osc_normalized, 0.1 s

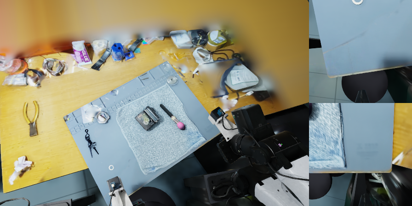R 128 -275 34, 22 10 -97, 40 -92 0, 0. L -7 45 29, 29 8 -95, 23 -97 -1, 0. Camera 60 0 711, 32 -12 -94, -17 -98 7

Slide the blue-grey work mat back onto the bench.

[0.009, -0.002, -0.031, 0.000, 0.003, -0.001, 1.00, -0.008, -0.009, -0.031, -0.005, 0.006, 0.000, 1.00]
